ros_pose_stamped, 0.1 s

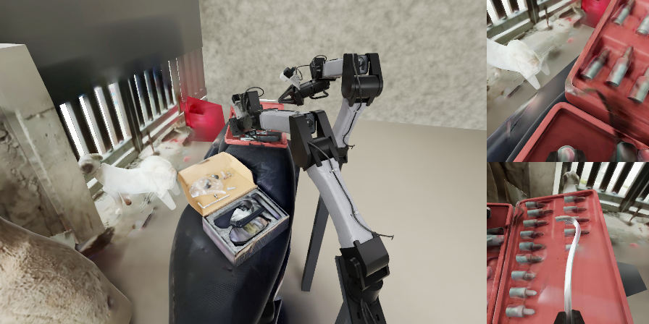R 199 -479 209, 87 -13 -47, -5 -98 18, 5. L 374 -355 137, 46 -73 -50, -84 -54 2, 13. Camera 235 607 625, 9 -82 -56, -99 -11 0
right_pose: {position: {x: 0.1990, y: -0.4794, z: 0.2087}, orientation: {x: 0.858, y: 0.022, z: 0.505, w: 0.091}}
right_gripper: {position: 0.0048}
left_pose: {position: {x: 0.3735, y: -0.3550, z: 0.1372}, orientation: {x: 0.763, y: -0.412, z: 0.432, w: 0.248}}
left_gripper: {position: 0.0126}

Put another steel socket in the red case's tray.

right_pose: {position: {x: 0.1999, y: -0.4722, z: 0.2042}, orientation: {x: 0.856, y: 0.019, z: 0.513, w: 0.069}}
right_gripper: {position: 0.0000}
left_pose: {position: {x: 0.3811, y: -0.3615, z: 0.1408}, orientation: {x: 0.743, y: -0.403, z: 0.468, w: 0.257}}
left_gripper: {position: 0.0000}
